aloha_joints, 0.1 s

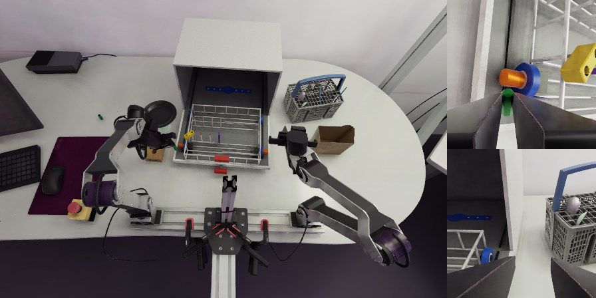R joints 29 53 22 5 29 13, 301 -230 193, 92 -7 -38, -7 -100 0, 29. L joints 5 80 46 -43 32 -5, 270 221 111, 25 -49 -84, 1 -86 51, 11. Camera -188 14 920, 48 0 -88, 2 -100 1
[0.094, 1.395, 0.796, -0.751, 0.551, -0.080, 0.12, 0.506, 0.916, 0.387, 0.090, 0.512, 0.234, 0.33]

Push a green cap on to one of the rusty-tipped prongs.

[0.068, 1.398, 0.819, -0.695, 0.563, 0.031, 0.00, 0.505, 0.916, 0.387, 0.090, 0.512, 0.234, 0.34]
